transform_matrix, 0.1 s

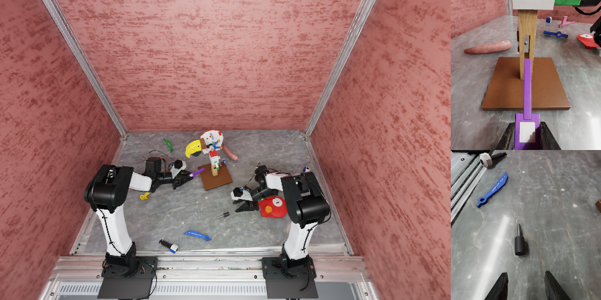R 236 -114 50, -21 77 -60, 97 22 -6, 33. L 390 116 60, 30 -89 -33, -95 -33 1, 23. Camera -124 -60 889, 64 0 -77, 0 -100 0
right matrix: -0.088 0.973 -0.214 0.236 0.593 0.224 0.773 -0.114 0.800 -0.059 -0.597 0.050; gripper: 0.033
left matrix: 0.120 -0.945 0.304 0.390 -0.308 -0.327 -0.893 0.116 0.944 0.013 -0.331 0.060; gripper: 0.023

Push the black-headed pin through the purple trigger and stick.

right matrix: -0.172 0.955 -0.243 0.230 0.595 0.297 0.747 -0.113 0.785 -0.016 -0.619 0.042
left matrix: 0.121 -0.945 0.304 0.390 -0.309 -0.327 -0.893 0.116 0.943 0.014 -0.331 0.060; gripper: 0.000
